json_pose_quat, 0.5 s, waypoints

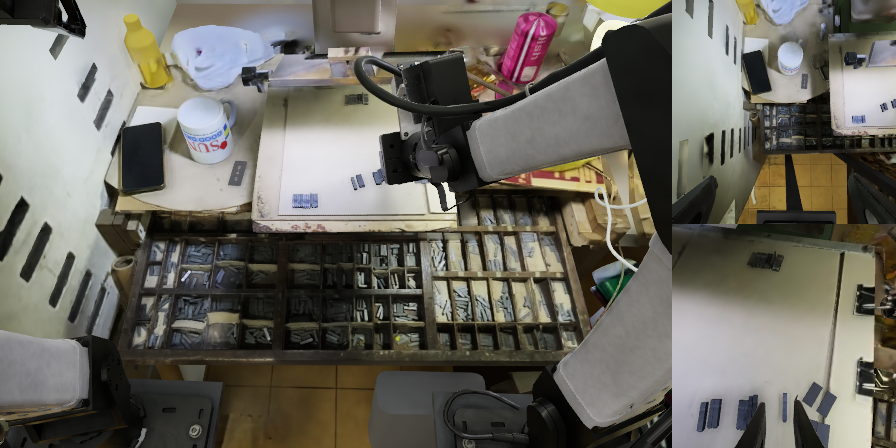R 377 -84 43, 66 20 -73, 27 -96 -2, 17. L 271 275 317, 47 0 -88, 1 -100 0, 92. Camera -88 -20 556, 55 4 -83, 4 -100 -2
{"right": {"position": [0.377, -0.084, 0.043], "rotation": [0.062, -0.921, -0.122, -0.364], "gripper": 0.017}, "left": {"position": [0.271, 0.275, 0.317], "rotation": [0.001, -0.970, -0.002, -0.244], "gripper": 0.092}}

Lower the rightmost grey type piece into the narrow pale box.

{"right": {"position": [0.380, -0.086, 0.035], "rotation": [0.048, -0.922, -0.114, -0.367]}}
